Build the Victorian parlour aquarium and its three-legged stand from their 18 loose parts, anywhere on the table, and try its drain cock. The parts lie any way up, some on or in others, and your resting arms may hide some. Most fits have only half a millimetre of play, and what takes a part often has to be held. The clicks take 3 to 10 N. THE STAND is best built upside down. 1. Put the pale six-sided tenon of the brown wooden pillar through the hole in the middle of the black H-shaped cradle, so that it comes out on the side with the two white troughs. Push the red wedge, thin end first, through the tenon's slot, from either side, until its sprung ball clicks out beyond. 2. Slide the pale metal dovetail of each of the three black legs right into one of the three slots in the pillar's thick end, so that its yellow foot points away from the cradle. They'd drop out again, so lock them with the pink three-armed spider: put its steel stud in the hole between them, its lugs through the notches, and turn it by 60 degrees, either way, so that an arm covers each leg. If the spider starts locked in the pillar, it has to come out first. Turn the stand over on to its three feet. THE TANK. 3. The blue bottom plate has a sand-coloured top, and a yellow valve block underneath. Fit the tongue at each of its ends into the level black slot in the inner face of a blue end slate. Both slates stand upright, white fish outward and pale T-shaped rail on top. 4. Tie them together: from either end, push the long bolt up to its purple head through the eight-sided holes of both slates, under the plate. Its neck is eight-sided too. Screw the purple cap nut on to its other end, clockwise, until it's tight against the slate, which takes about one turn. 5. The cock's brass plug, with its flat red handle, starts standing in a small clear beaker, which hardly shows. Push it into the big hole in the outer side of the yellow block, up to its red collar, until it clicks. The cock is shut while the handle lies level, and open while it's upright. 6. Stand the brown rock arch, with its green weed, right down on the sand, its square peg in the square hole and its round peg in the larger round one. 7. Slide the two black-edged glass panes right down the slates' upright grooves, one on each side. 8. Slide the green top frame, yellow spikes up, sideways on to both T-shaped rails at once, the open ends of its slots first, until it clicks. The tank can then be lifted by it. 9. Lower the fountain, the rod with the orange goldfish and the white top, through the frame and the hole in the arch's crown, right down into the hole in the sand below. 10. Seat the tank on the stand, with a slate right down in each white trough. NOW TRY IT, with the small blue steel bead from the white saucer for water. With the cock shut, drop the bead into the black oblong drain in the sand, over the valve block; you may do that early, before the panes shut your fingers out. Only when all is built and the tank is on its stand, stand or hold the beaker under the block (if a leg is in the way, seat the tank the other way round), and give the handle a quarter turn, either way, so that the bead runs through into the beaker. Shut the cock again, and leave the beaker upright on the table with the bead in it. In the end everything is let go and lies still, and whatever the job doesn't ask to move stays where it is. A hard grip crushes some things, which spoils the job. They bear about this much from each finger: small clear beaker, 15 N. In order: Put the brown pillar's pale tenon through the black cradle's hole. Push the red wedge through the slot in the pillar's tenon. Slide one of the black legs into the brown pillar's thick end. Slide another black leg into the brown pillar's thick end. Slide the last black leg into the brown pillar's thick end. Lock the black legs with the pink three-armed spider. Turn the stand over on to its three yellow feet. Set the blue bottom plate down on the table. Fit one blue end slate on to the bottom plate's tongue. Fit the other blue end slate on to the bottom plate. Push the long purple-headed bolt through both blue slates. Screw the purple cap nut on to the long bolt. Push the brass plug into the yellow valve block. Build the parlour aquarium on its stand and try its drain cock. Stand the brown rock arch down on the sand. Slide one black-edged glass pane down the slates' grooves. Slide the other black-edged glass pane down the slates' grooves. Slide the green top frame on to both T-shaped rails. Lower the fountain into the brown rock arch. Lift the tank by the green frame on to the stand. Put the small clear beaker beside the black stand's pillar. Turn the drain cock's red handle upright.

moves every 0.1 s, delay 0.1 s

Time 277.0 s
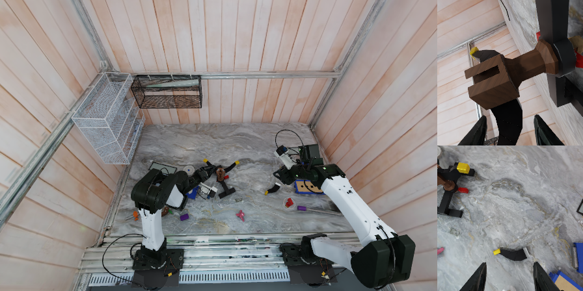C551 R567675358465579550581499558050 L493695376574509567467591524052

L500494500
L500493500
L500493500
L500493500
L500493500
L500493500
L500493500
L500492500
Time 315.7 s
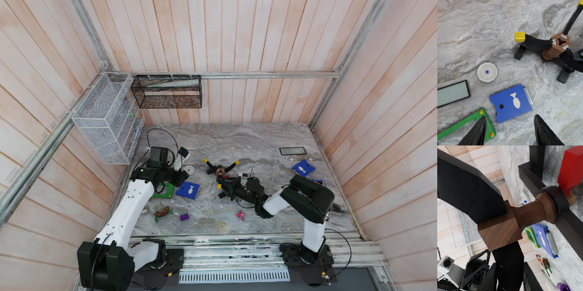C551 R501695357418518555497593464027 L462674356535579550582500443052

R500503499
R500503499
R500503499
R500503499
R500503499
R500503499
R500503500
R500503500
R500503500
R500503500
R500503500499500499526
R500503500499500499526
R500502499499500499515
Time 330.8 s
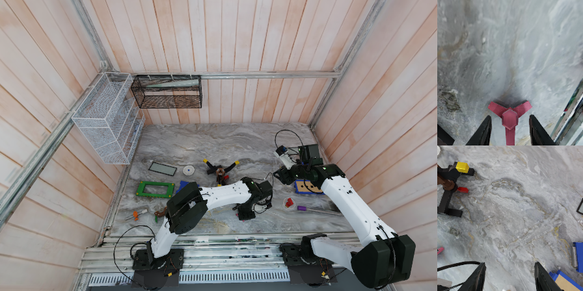C551 R567675358465580550581499558052 L528711323500600499515499401041

L501498501
L501498501
L501498501
L501498501
L501498501
L501498501
L501498501
L500498501
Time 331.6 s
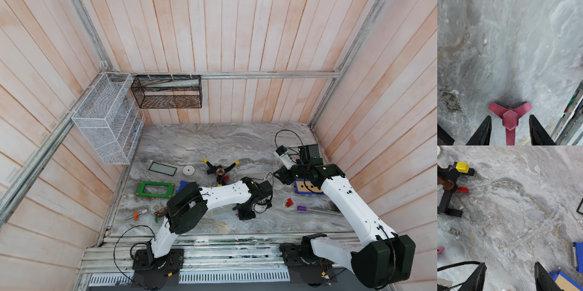C551 R567675358465580550581499558052 L528711323500600499516499401041

L500498501
L500498501
L500498501500500500465
L500498501500500500465
L500498501500500500484
L500498501500500500491
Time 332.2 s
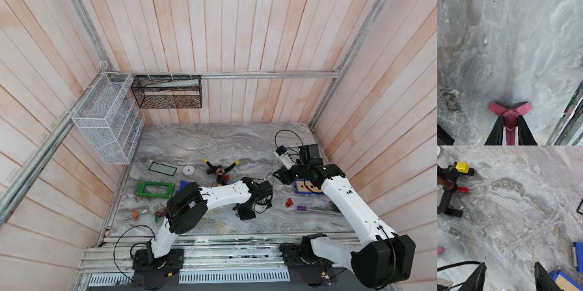C551 R567675358465580550581499558052 L528711323500600500516500401016

L500498501500500500491
L500498501500500500491
L500498500
L501498500
L501498500
L501498501
L501498501
L501498501
L502498500
L502498500
L502498501
L502498501
L502498501
L502498501
L502498501
L502487501
L501477501
L499469512500497494490
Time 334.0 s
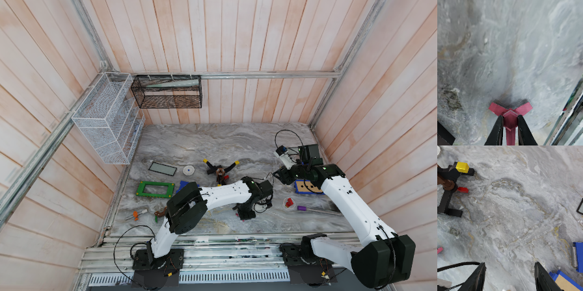C551 R567675358465580550581499558052 L529709323500600499516499401016

L495466521499495490490
L491466530499493485490
L491463537500492481490
L495470529501495481490
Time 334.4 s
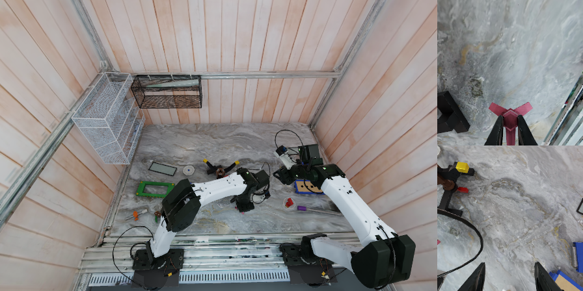C551 R567675358465580550581499558052 L527702331507600500523498403016

L496474525501497481490
L496477526502498481490
L498477525502498481490
L494469532505497478490
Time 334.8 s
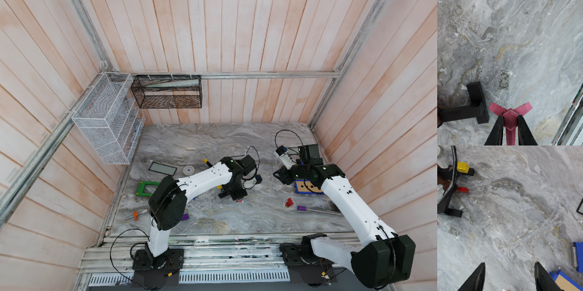C551 R567675358465580550581499558052 L522695342522597502532495405016

L490463538507496475490
L485458541510496473490
L484454542513497473490
L482452540516498473490
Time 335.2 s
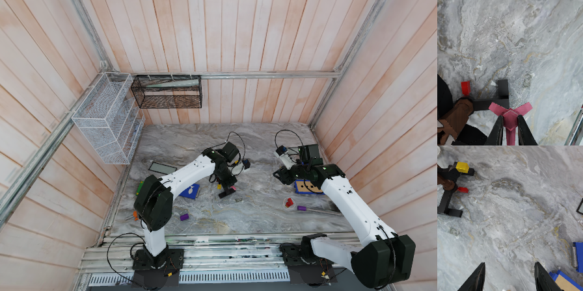C551 R567675358465580550581499558052 L514688353537592509540493409016

L480450539518499474490
L482457532517501477490
L488465525516502481490
L495473517515504484490
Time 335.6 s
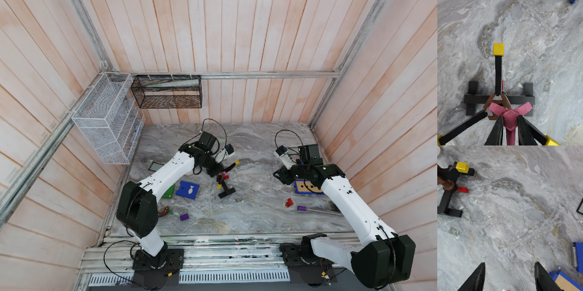C551 R567675358465580550581499558052 L503677366553581525547496412016

L502480510512505488490
L507486506510505490490
L509490505509505492490
L507494504508504493490
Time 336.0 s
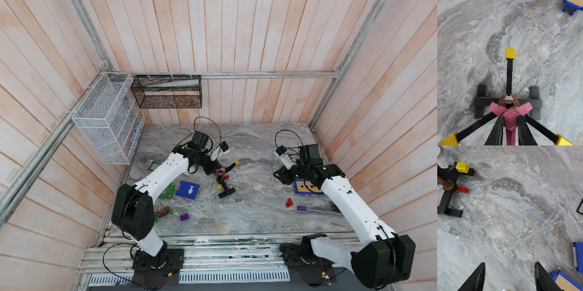C551 R567675358465580550581499558052 L502677367557577527546497411016

L507491504508504493490
L506491504508504493490
L506491504508504493490
L506493504507503494490
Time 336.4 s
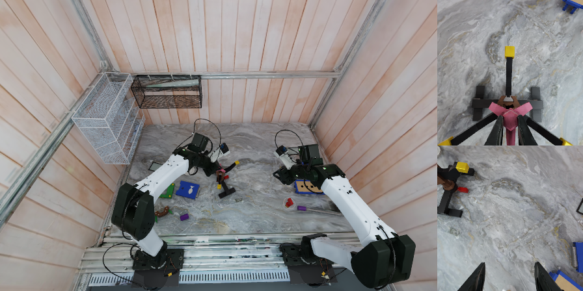C551 R567675358465580550581499558052 L502680367558577527546497411016

L506494504507503494490
L507492504508503494490
L507491504507503494490
L506488504507503494490
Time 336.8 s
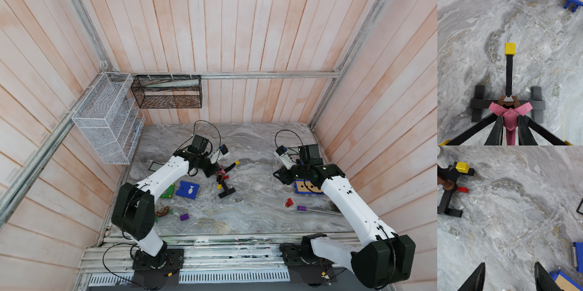C551 R567675358465580550581499558052 L502682367558576527546497411017

L507486504507503494490
L506486504507503494490
L506487503507503495490
L506487503506503495490
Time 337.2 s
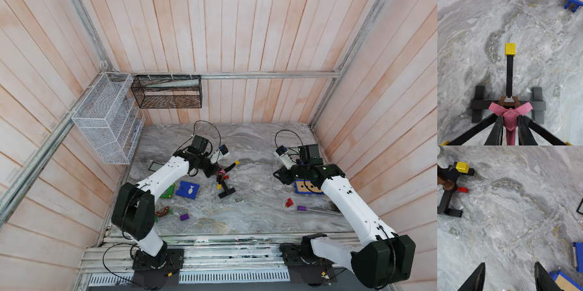C551 R567675358465580550581499558052 L502682368559576528546497411017

L506487503506503495490
L506487503506503495490
L506487503506503495490
L506487503506503495490
L505488502506503495490
L504490501505503496490
L502493501503502497490
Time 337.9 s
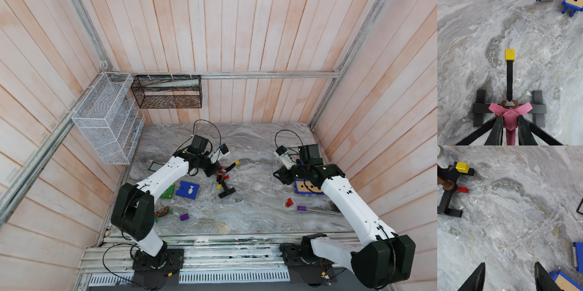C551 R567675358465580550581499558052 L503680368562573529544499410017

L501496501
L501498501
L501498501
L500498501
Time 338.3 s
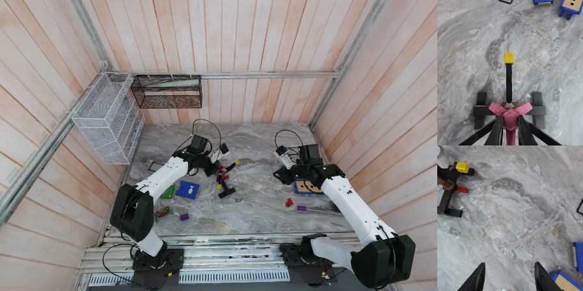C551 R567675358465580550581499558052 L503679368563572529543499410017

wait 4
L498501501502500497490
L497504500502500495490
L497504500502500495490
L500503501502500496490
L502501502502500496490
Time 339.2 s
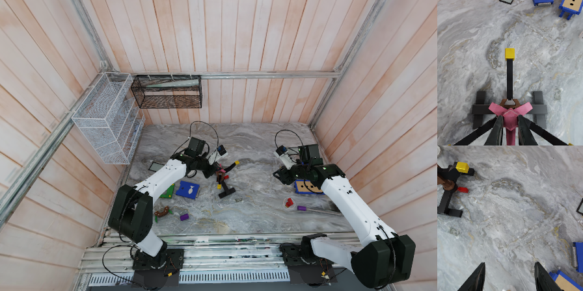C551 R567675358465580550581499558052 L502681368565570530543499410017

L502503502501500497490
L501505501
L501503501
L501503501
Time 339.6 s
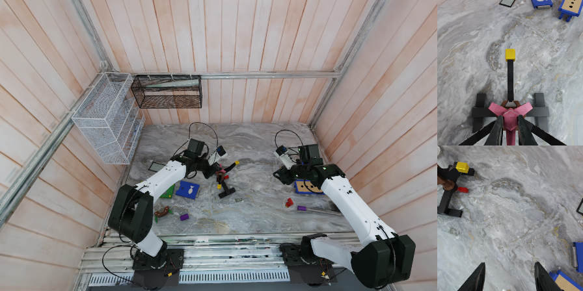C551 R567675358465580550581499558052 L502682368566568531543499410017

hold
hold
hold
hold
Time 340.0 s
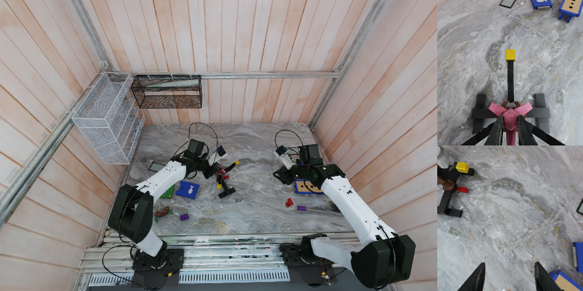C551 R567675358465580550581499558052 L502682369567567531543499410017

L500502500
L500502500
L500502500
L500502500
L500502500
L500502500
L500502500
L500502499501499500490
L500503499
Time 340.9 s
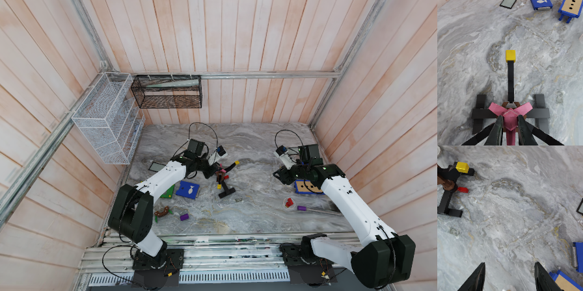C551 R567675358465580550581499558052 L502682369567567531543499410017

L500503499
hold
L501497501
L501497500
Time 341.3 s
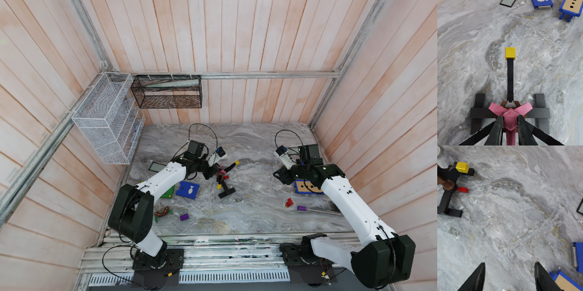C551 R567675358465580550581499558052 L502684368567567531543499410017

L501498500
L500498500
L500498500
L500498500
L500498500
L499498500
L499498501
L499498501
L499498501
L499498501
L499498501
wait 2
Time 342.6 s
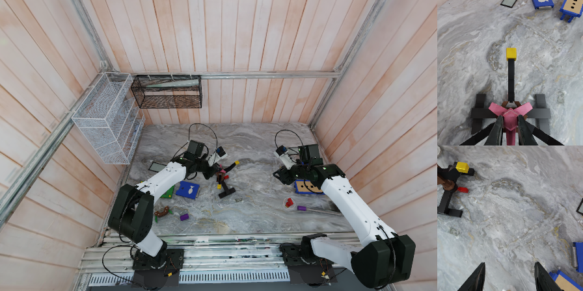C551 R567675358465580550581499558052 L502683369567567532544499410017

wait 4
L501500499
L502499498
L502499499
L502500498
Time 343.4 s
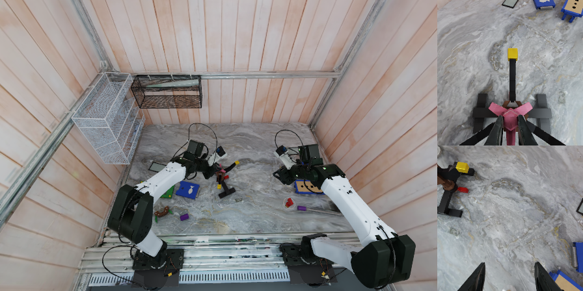C551 R567675358465580550581499558052 L502683369566567533544500410017

L502500498
L502500499
L502501498
L502501498
L502501498
L502501498
L502501498
L501500499
L501500499
hold
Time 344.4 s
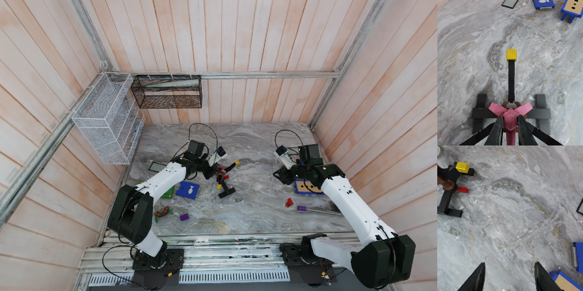C551 R567675358465580550581499558052 L502683369566567533544500410017

hold
L500502500500501499490
L500504500
L500506500
L500507500
L500507500
L500507501
